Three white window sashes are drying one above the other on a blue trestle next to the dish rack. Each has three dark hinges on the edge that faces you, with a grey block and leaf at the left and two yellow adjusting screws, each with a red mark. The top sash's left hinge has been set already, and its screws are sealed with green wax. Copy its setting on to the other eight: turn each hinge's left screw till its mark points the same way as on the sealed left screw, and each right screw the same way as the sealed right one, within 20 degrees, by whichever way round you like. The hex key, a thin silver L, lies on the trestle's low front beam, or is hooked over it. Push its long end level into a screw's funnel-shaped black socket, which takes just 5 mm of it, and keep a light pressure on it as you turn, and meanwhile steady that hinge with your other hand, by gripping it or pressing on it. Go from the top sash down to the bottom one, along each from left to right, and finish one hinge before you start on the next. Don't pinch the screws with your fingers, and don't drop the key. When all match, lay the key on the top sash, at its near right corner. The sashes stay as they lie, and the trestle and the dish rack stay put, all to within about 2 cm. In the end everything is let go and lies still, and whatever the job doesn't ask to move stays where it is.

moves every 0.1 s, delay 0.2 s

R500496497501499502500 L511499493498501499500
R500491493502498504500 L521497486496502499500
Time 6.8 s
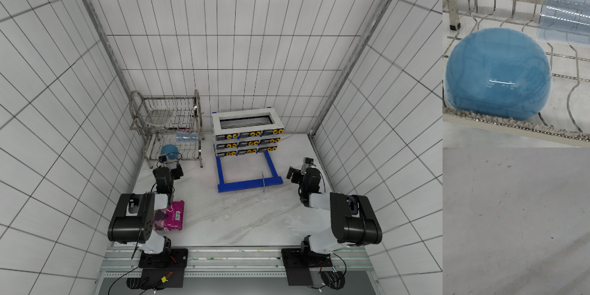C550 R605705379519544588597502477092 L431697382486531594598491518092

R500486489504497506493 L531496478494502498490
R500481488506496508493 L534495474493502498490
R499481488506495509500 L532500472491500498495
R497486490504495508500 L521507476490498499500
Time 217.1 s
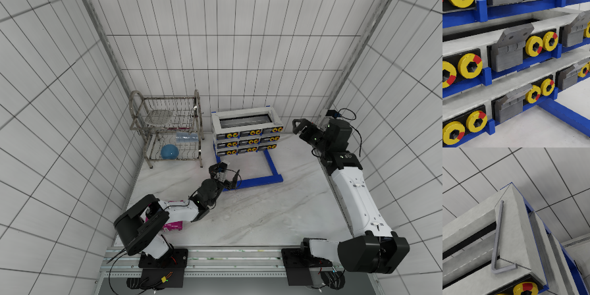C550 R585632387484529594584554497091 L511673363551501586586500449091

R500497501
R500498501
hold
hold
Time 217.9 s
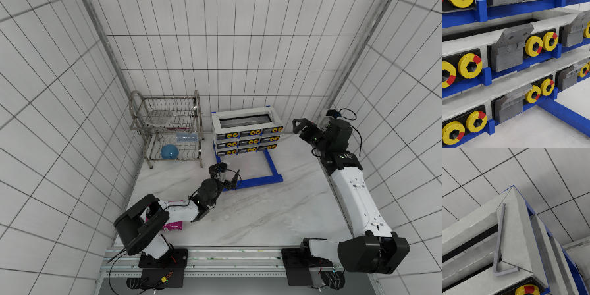C550 R585631387484528595584554498091 L511673363551501586586500449091

hold
hold
hold
hold
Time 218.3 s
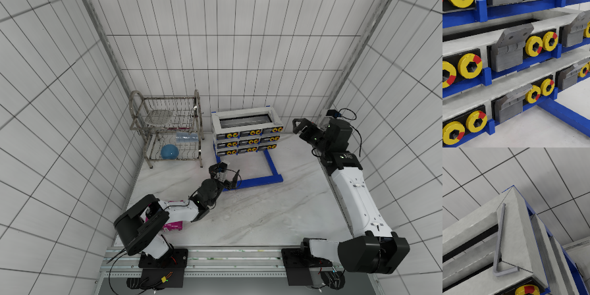C550 R585631387484528595584554498091 L511673363551501586586500449091

hold
hold
hold
hold
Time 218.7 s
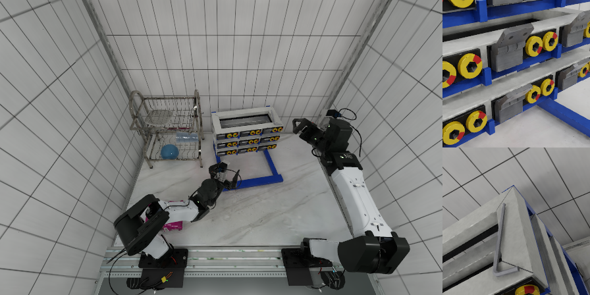C550 R585631387484528595584554498091 L511673363551501586586500449091

done
